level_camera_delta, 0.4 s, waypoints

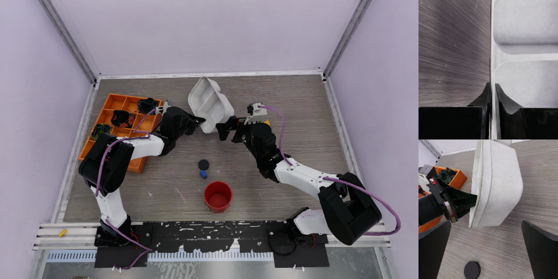R 43 773 495, -46 16 87, 83 44 35, 90. L -70 866 578, 39 45 80, 48 -84 24, 4. Camera 952, -3 87 49, 100 4 0

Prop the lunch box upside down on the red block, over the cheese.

R505468507517501506501 L513462509510497484496
